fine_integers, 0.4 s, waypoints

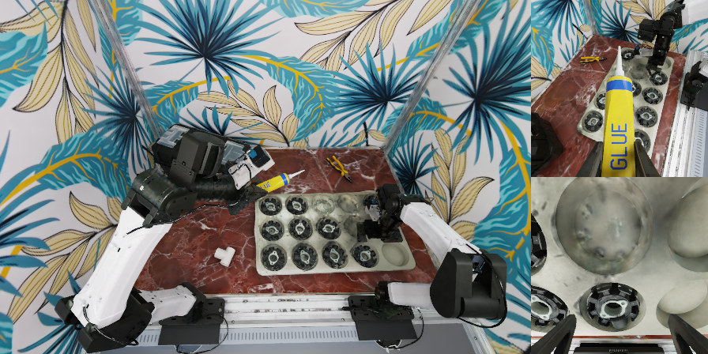R 204 -315 81, 1 1 -100, -2 -100 -1, 91. L 195 86 415, 37 -74 -56, -91 -41 -7, 28. Camera -123 87 862, 62 -2 -79, -2 -100 2
20411,-31463,8149,-31307,237,-101,9104,19499,8551,41518,20188,-13639,11249,2782

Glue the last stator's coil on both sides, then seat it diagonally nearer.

36389,-39645,8289,-31383,-250,92,9200,19498,8551,41517,20189,-13653,11241,2524
